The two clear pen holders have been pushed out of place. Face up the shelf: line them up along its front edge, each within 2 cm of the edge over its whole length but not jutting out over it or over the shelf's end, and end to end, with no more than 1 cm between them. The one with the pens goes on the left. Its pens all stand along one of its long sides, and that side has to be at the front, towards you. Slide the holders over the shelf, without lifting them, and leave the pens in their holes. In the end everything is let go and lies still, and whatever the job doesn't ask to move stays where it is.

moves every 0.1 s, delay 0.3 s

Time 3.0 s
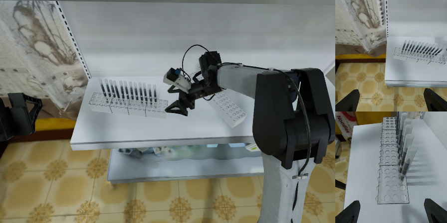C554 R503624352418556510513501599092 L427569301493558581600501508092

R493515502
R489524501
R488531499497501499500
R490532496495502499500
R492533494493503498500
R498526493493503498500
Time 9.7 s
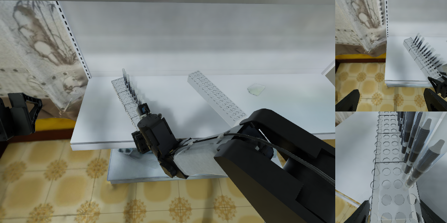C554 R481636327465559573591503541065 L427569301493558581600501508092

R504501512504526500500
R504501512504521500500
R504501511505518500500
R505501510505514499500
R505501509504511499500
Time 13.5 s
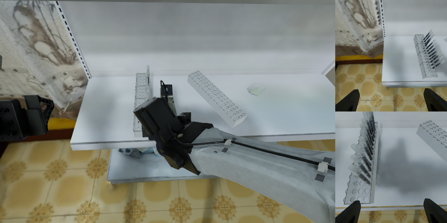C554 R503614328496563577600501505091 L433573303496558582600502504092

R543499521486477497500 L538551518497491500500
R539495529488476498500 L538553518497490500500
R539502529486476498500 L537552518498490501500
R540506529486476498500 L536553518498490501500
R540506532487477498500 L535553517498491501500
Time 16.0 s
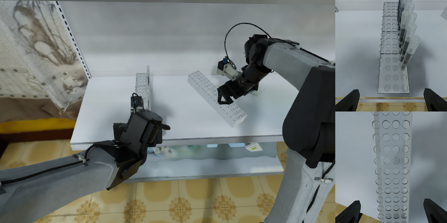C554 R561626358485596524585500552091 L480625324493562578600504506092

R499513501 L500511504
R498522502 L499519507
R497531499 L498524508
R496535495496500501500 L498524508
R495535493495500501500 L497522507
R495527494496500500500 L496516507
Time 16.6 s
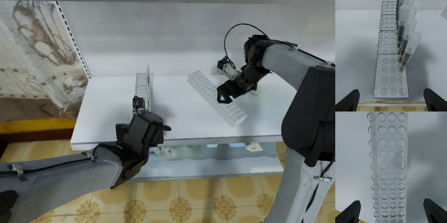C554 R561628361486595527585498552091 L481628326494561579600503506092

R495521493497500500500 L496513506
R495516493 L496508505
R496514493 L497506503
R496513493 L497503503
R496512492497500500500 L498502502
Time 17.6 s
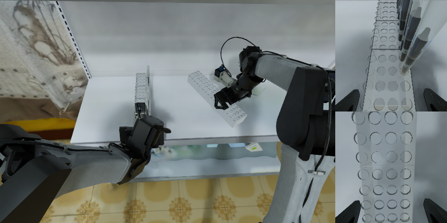C554 R561637362485596525585499552091 L481636329493562579600503507092

R498502499
hold
hold
hold
hold
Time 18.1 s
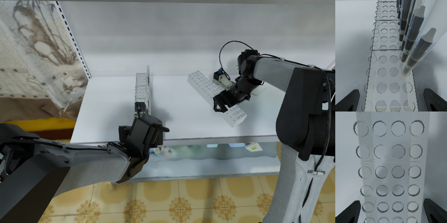C554 R560639360485596523585501552091 L481637329494562578600504505092

R500500500500500500495 L500500500500500500495
R500500500500500500495 L500500500500500500495
R500500500500500500493 L500500500500500500493
R500500500500500500493 L500500500500500500493
R500500500500500500493 L500500500500500500493
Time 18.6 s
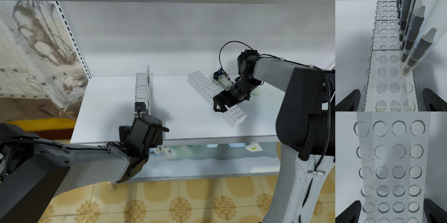C554 R560639360485596523585501552087 L481637329494562578600504505088

R500500500500500500493 L500500500500500500493
R500500500500500500493 L500500500500500500493
R500500500500500500493 L500500500500500500493
R500500500500500500493 L500500500500500500493
R500500500500500500493 L501500500500500500493
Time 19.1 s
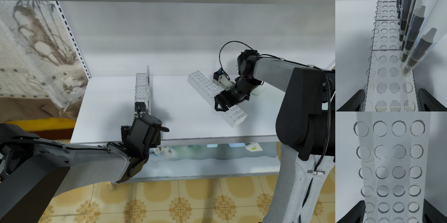C554 R560639360485596523585501552075 L480637329494562578600504505075

R500500500500500500493 L501500500500500500493
R501500500500500500493 L501500500500500500493
R501500500500501500493 L501500500500500500493
R501500500500500500495 L501500500500500500495
R501500500500500500495 L501500500500500500495
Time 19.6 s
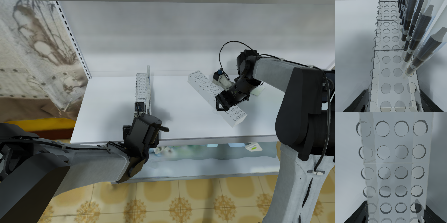C554 R560639360485596523585501552065 L480637329494562578600504505065

R502499500500500500506 L499500500500502500506
R502499499 L497499500500504500500
R502499499500499500500 L494498500499509500500
R503499498 L490498499499513500500
R503499498500497499500 L487498498499518501500
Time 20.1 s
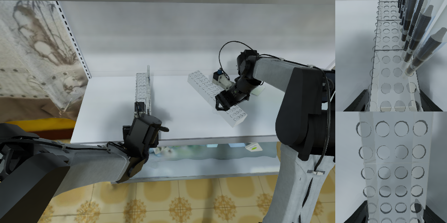C554 R560639360485596523585501552065 L480637329494562578600504505065

R504499497499496499500 L487498498499522501500
R506499496499495499500 L488498498499526501500
R508499495500494499500 L491498497499529501500
R511498494500491499500 L494498497499532501500
R512499491499490499500 L497498496499533501500
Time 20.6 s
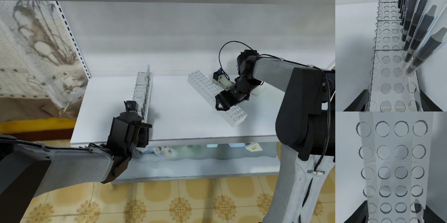C554 R560639360485596523585501552065 L472637331506562578599504489065

R515499490499488499500 L498497495500534501500
R516498489500487499500 L499497495500534501500
R518498487500485499500 L499497495500533500500
R519499486500483499500 L499497496501533500500
R521499484500480499500 L500497497502533499500
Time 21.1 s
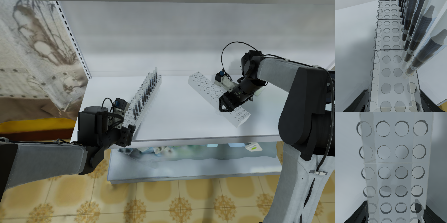C554 R563640359483596522581501559065 L465636332527564572592504462065

R522499482500478498500 L500497497503532498500
R523499482500477498500 L500497496503532498500
R523499482501476498500 L499497496504531498500
R523499483501475498500 L498498497505530498500
R522499484501474499500 L497498498505529499500
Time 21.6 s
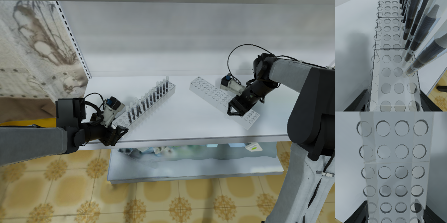C554 R571640354479596518568501574065 L459636331552567553571501430065

R520499484501472499500 L497498499506529499500
R520499486502472499500 L496499500507528499500
R518499489503471499500 L495499501508527499500
R516499489503471499500 L495499502509526499500
R512499489503471499500 L494500503509524500500
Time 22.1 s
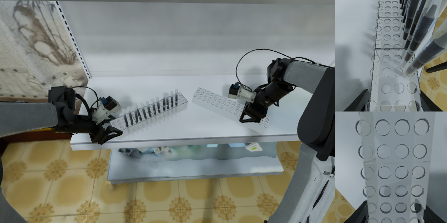C554 R579640346475596510545502589065 L457636330569566529543496410065

R509499490503471500500 L494500504509521500500
R502499491503473500500 L493500504509518500500
R495499492503474500500 L491500505508515500500
R486499493503479500500 L489500505507511500500
R480499492501484500500 L488500505506508500500
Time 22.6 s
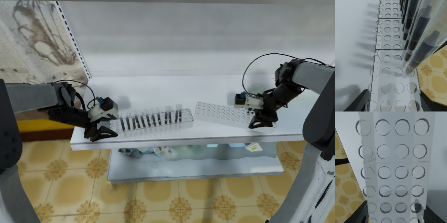C554 R582640341473596504518501598065 L456636329575565510517496402065

R476499492500488500500 L490500504505504500500
R475498494500491501500 L493500504503502500500
R482499494500493501500 L495500503
R489499495500495501500 L496499503
R492498496500496501500 L496499503
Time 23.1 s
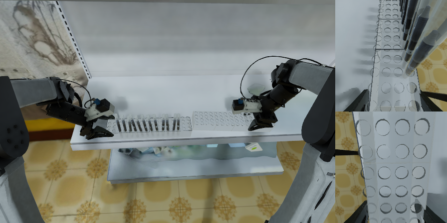C554 R578640339473596501500499600065 L453636330576565504504501400065

R492499496499496501500 L496499503
R492499496499496501500 L497499502
R492498496500496501500 L497499502
R493499497500496501500 L498499502
R494499497500496501500
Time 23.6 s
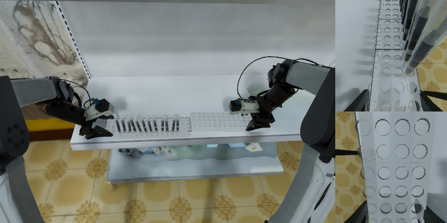C554 R577640339474596501500499600065 L453636330576565504504501400065

R496499499500497501500
R497499499
R497499499
R497499500
R498498499
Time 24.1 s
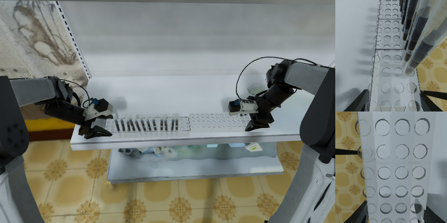C554 R576640338474596500497499600065 L452636330576565504504501400065

R498498499
R499497499 L500500501
R500497498500499501500 L500499502500499500500
R500497498 L500499502
R500497498 L500499502
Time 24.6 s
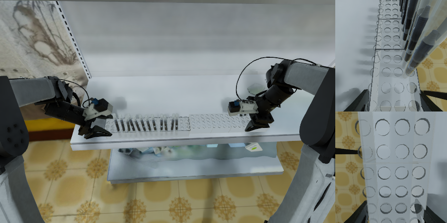C554 R576640338474596500496499600065 L452636330576565504504501400065

R500497498
R500497498
R500497499
R500497499
R501497499
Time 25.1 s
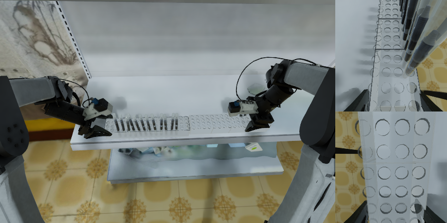C554 R576640338473596499495499600065 L452636330576565504504501400065

R501497499
R500497500
R501497500
R501497500
R501498501
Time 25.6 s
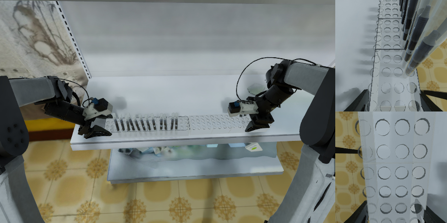C554 R576640338473596499494499600065 L451636331576565504505501400065

R501498501
R500498501
R500498502
R500498502
R500498502
R499498502
R499498502
R499498502
R500498501
R500498501
R500498501
R499498501
R499498501
R500498501
R500498501
R500498501501499500527 L500500500501499499527
R499498501501499500527 L500500500501499499527
R502500501500499499516 L500501498500500500515
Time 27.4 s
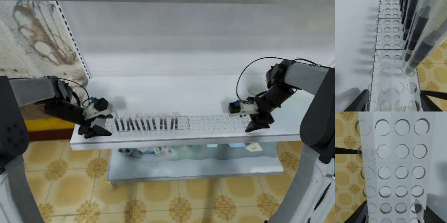C554 R576640337473596498494500600065 L451636331576565504505501400065

R505505499499499497500 L499503496
R506506499499499497500 L498503496
R505506499499499497500 L498503496
R505501500499499497500 L496498497
R505496501498499497500 L493492499
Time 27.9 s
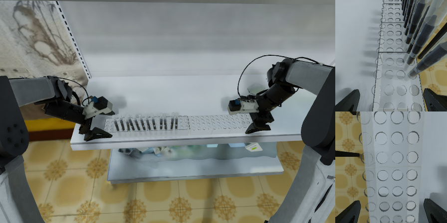C554 R574638338470595501495498600091 L452636331577563506507501400091

R506482503 L487478501
R509468507 L480464505503501503500
R510459507503500498500 L476454507506501503500
R510454505503500498500 L475450505508501503500
R508454498504502499500 L479451498509501504500
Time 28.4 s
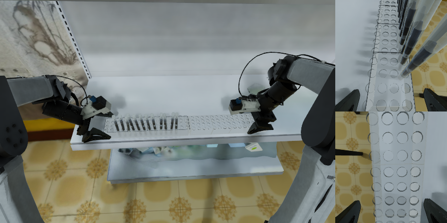C554 R575634337471596497494501600091 L451633329578563503507495400091

R507455494507504499500 L482453493509500504500
R502465489508509502500 L490462487508494504500
R498475484508514505500 L495472485508489504500
R494487481506519508500 L501481481504483502500
R492493482505522510500 L504486480500479499500
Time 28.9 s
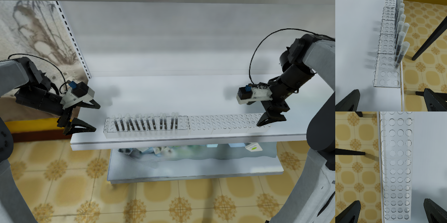C554 R576619335471596499496500600091 L444617327578563505510496401091

R490493483505523510500 L505487480497478497500
R490491483505522511500 L505486480496478495500
R491489485504518509500 L504485483497482496500
R493488487503514508500 L502484484497485496500
R495492494501510506500 L500487491497490497500
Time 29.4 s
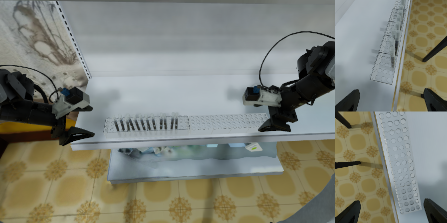C554 R574614327467593514517491598091 L444613319572565526529506405091

R497496498501506505500 L499491497498494497500
R499499501500504504500 L499495500499497498500
R500500500500504503500 L499496500
R500500501500503502500 L499496500
R500500501500503502500 L499496500
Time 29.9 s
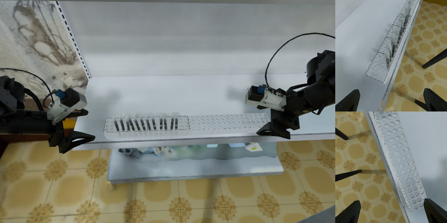C554 R572611322464591521529489595091 L445609315569564534543502410091

L500496500
L500496500
L500497500
L500498500
hold
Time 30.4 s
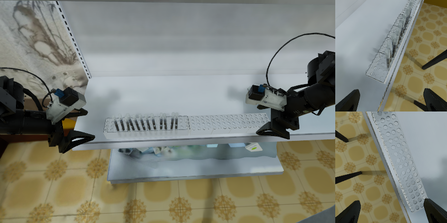C554 R572611323463590522532490594091 L445609315569563535544501410091

hold
hold
hold
hold
hold
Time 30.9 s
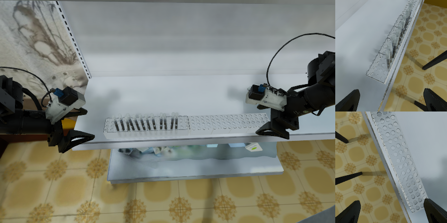C554 R572611323463590522532490594091 L445608315569563535544502410091

hold
hold
hold
hold
hold
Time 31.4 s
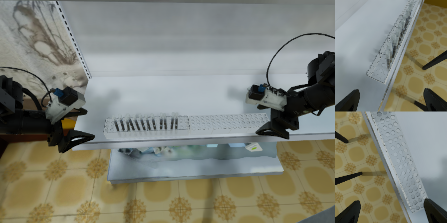C554 R572611323463590522532490594091 L445608315569563535544502410091

hold
hold
hold
hold
hold
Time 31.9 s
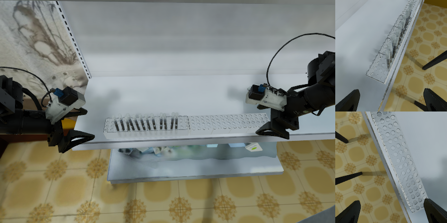C554 R572611323463590522532490594091 L445608315569563535544502410091

done
